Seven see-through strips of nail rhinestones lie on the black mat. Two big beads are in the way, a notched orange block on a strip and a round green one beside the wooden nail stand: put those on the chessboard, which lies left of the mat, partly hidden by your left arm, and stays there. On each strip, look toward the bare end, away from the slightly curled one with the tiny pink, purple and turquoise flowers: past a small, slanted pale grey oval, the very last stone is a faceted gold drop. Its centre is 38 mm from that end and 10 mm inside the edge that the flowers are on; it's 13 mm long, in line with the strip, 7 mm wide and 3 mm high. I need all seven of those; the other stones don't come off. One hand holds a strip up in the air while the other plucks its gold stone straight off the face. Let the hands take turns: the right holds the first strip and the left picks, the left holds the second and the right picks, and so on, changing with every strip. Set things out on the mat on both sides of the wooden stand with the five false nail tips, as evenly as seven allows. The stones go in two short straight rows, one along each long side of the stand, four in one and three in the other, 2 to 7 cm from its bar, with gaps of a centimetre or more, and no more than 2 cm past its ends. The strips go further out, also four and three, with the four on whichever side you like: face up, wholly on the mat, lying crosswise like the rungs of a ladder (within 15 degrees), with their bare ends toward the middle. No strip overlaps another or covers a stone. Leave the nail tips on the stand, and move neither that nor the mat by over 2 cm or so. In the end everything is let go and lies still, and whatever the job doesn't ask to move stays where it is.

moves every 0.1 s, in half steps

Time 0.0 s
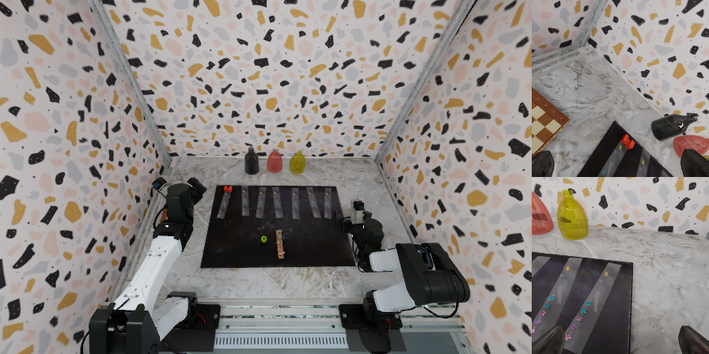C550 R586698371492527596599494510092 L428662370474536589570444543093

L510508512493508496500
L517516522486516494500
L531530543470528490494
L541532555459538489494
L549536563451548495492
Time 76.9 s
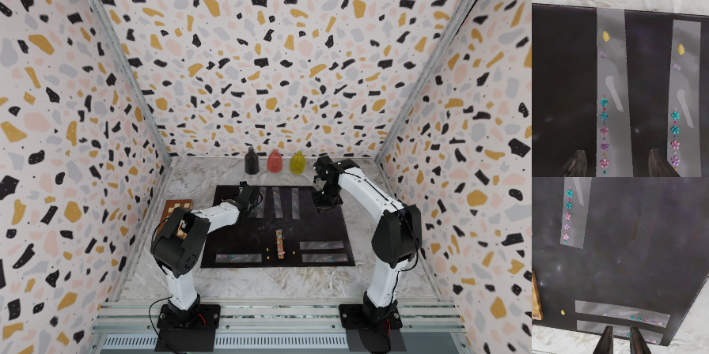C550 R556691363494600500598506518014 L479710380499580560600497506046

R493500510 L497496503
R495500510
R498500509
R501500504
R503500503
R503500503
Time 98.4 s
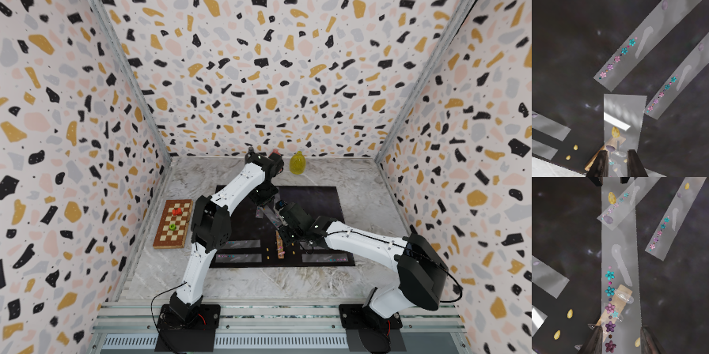C550 R518698347468582547582500557031 L500692370503600504577495563015

L499502496
hold
hold
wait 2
L499508498
L499514498
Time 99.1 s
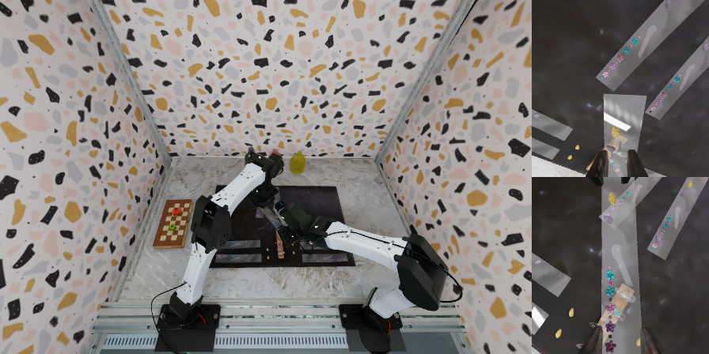C550 R518698347468583546582500557031 L499693370502600502577497563015

L499520498502498499500
L504516505505496496500
L507510509507496496500
L510500514509498495500
R497496505 L507498517509498495500
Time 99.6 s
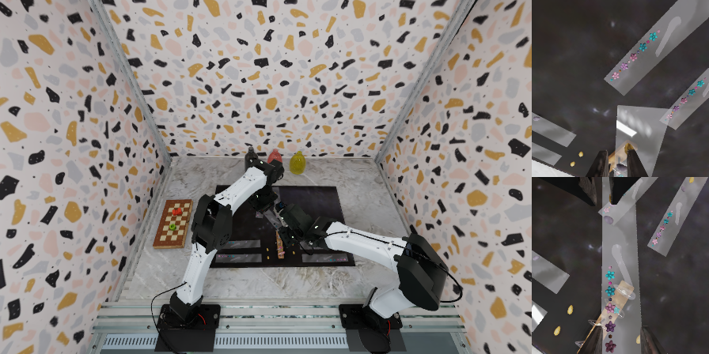C550 R519699346468583545582500557031 L499699367500600499577501564015

R496494507 L505500517507498496500
R496494507 L505498517507498496500
R496494507 L505498517507498496500
R495494506 L504498515507498496500
R496494507 L504496515507498496500
R495494506 L504496515507498496500
R495494506 L504496515507498496500
R495494506 L504496513507498496500
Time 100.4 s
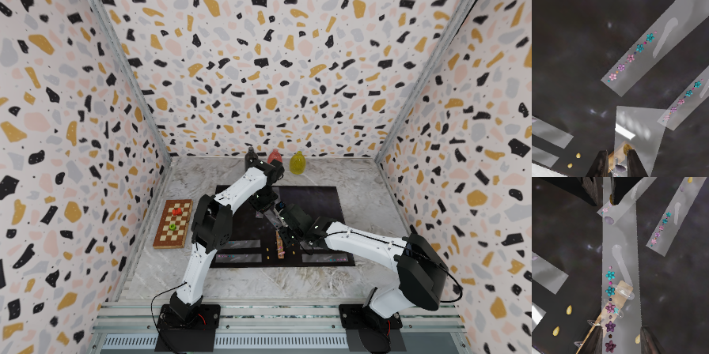C550 R519699346469583546582499557030 L499699368500600500577500564015

R495494506 L503496512505500496500
R495494504 L503494510
R495494504 L502494508
R495494504 L501494504
R496496501 L499494498
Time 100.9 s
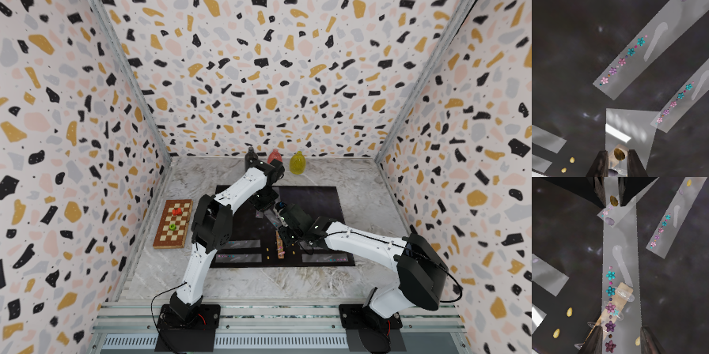C550 R519699347468583546582499557030 L500700370502600502576497564015

L499494496
L499494496
L499494496
L499494496
L499494496
L499496496
L499498496
L499498496
L499498496
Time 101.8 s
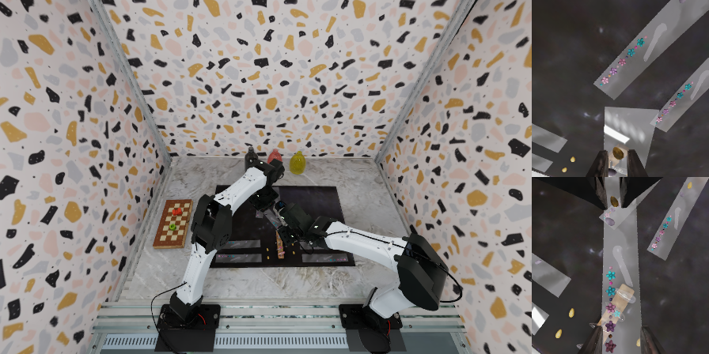C550 R518698347468582546582500557030 L500699370501600503577497564015

hold
hold
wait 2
L501498498500498500491
L500498500500498500491
hold
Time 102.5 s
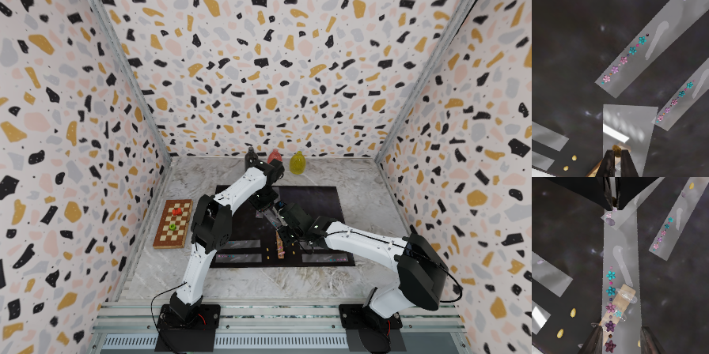C550 R518698347467582546582501558030 L500699369502600502577498564006

R504502501
R504504501
R504502501
R504504501 L501496502502500499506
R504502501 L501492502
R504502501 L501484502503500497500
R502502499 L501476502505500496500
R502504499 L500468500507500496500
R504504499 L502464499509500495500
